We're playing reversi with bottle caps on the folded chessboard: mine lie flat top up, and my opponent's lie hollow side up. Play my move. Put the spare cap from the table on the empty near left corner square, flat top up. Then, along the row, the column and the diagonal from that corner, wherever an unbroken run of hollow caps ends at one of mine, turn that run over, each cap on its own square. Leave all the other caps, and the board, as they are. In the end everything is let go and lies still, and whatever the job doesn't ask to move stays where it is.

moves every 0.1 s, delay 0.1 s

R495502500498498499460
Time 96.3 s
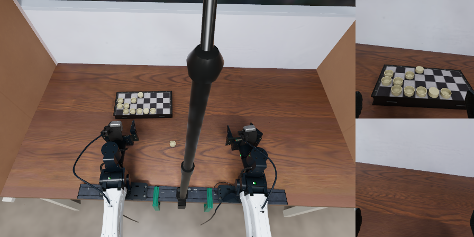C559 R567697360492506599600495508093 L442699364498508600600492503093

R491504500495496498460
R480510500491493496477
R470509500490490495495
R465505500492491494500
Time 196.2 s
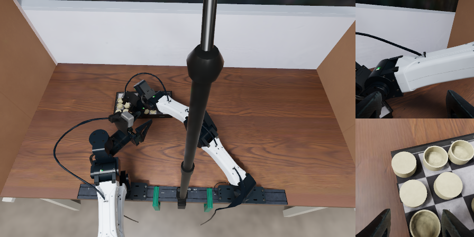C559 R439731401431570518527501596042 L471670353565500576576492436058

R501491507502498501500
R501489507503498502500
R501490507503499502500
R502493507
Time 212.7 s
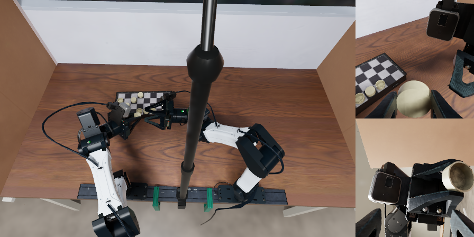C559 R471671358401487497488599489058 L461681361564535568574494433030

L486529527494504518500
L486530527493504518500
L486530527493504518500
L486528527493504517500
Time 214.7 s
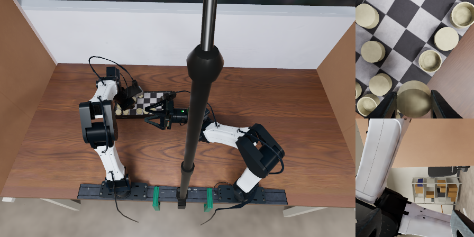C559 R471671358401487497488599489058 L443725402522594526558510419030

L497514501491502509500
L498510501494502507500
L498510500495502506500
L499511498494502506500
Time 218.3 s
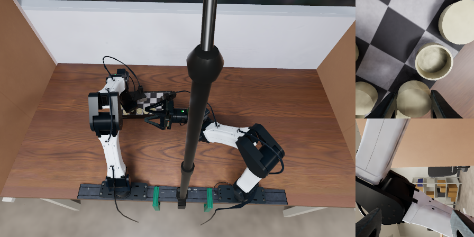C559 R471671358401487497488599489058 L443737402509599508553502415030

L501504504
L501501505
L501500505
L501500505
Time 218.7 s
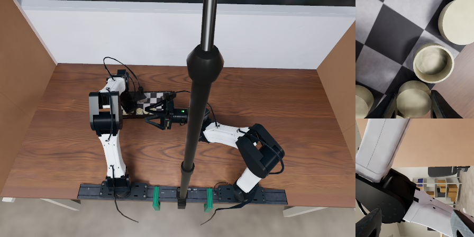C559 R471671358401487497488599489058 L443739401509599506553501415030

L501500505
L501500505
L501499504
L501499504
L501499503
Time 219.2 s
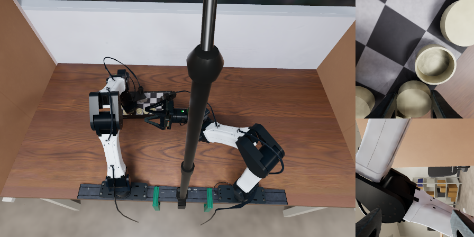C559 R471671358401487497488599489058 L443739402509599507553501415030

L501499503
L501499502
L501499502
hold
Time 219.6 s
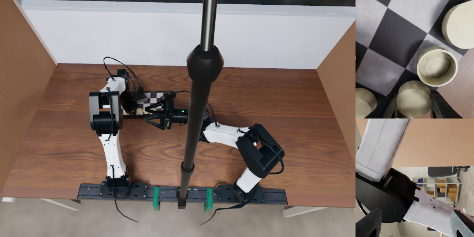C559 R471671358401487497488599489058 L443739402510599508553501415030

hold
hold
hold
L500499500500500500514
L500499500500500500514
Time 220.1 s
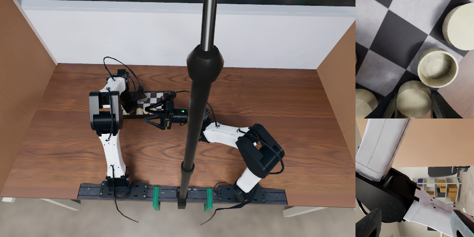C559 R471671358401487497488599489058 L443739402510599508553501415032

L500499500500500500508
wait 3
L500490502503500500500
L500481504506500500500
L499471506509500501500
L499461508512500501500
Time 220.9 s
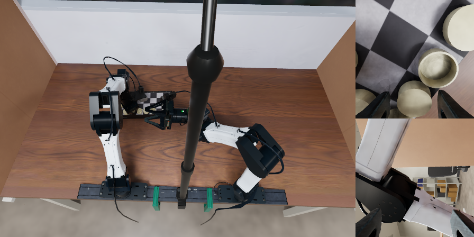C559 R471671358401487497488599489058 L443738403510599508553502415043

L499457508513500501500
L499458508513500501500
L503469504510501500500
L507477502508502498500
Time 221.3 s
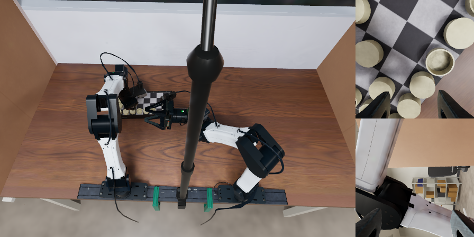C559 R471671358401487497488599489058 L443729405510598518553510416043

L515489498505503496500
L520497494503503496500
L517499491502502496500
L514501491501502496500
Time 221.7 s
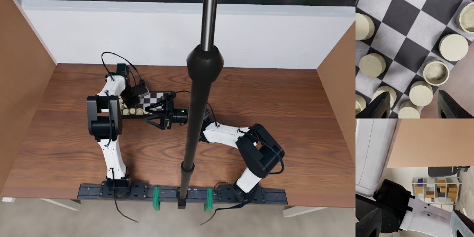C559 R471671358401487497488599489058 L448729406513597521551511415043

L510499493501501497500
L510500493501501497500
L509500493
L505501493500501497500
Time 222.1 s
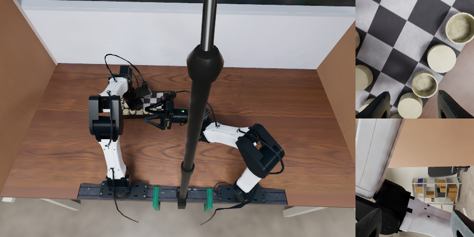C559 R471671358401487497488599489058 L451731405517597520550509414043

L503502494500501497500
L502504494499501497500
L501505494
L500507493
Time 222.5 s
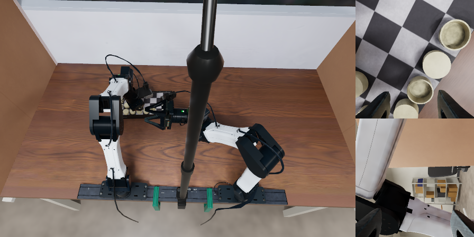C559 R471671358401487497488599489058 L452731405519596520550508414043

L499509493
L498509493
L498509492
L499508493
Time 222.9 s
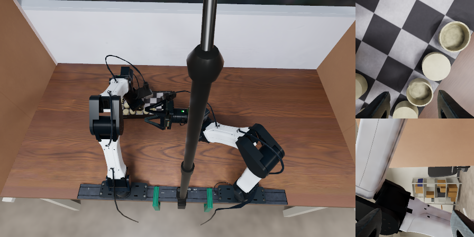C559 R471671358401487497488599489058 L453731405520596520550508413043

L499508492497501499500
L498508492497501499500
L498507493
L499506493
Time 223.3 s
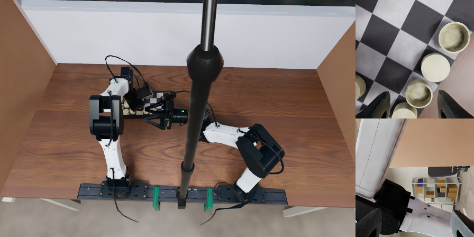C559 R471671358401487497488599489058 L453732404521596520549507413043

L499504495
L498502497
L498501499
hold
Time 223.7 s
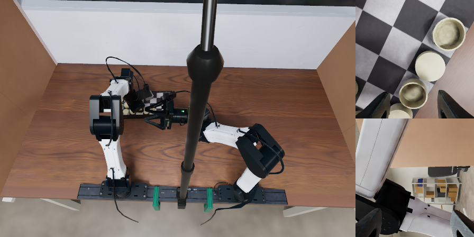C559 R471671358401487497488599489058 L453733403521596518549506413043

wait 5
L499500500
L498501500500500501500
L497505499499500502500
L497509499498500502500
L497509498498500503500
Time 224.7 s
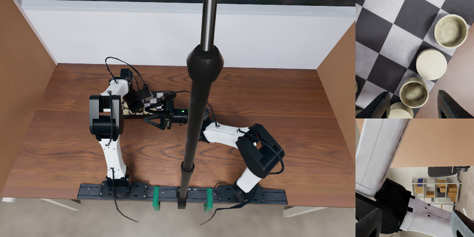C559 R471671358401487497488599489058 L453734403521596517549505413043

L497508499498500503500
L497507500
L497507500
L498506501499500502500
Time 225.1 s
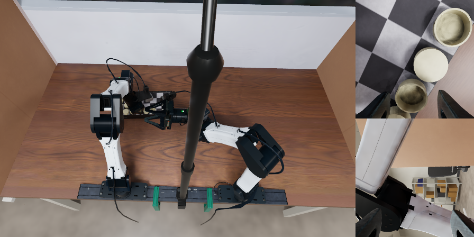C559 R471671358401487497488599489058 L452737402521597515549503413043

L498506502
L498506502
L498503503
L498501504
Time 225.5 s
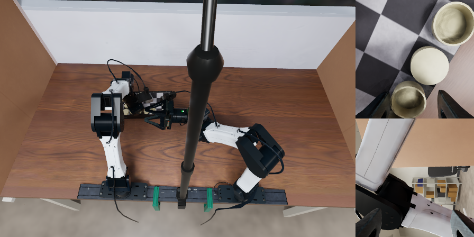C559 R471671358401487497488599489058 L452739402521597513549501413043

L498501503
L498501503
L498501503
L498501503
L498501502
hold
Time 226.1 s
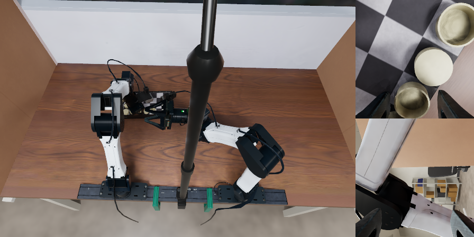C559 R471671358401487497488599489058 L452739403520597514549502413043

hold
hold
hold
hold
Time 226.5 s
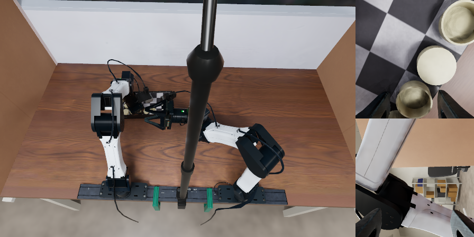C559 R471671358401487497488599489058 L452739403519597514549503413043

L501500500500500500495
L501500500500500500495
L501500500500500500492
L501500500500500500492
L500500500500500500492
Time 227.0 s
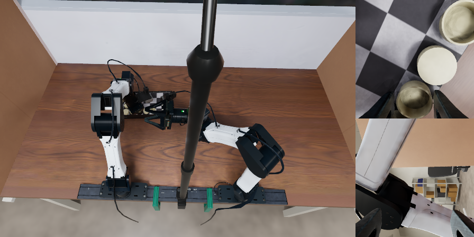C559 R471671358401487497488599489058 L452739403519597514549503413034

L500500500500500500492
L500500500500500500492
L500500500500500500495
L500500500500500500495
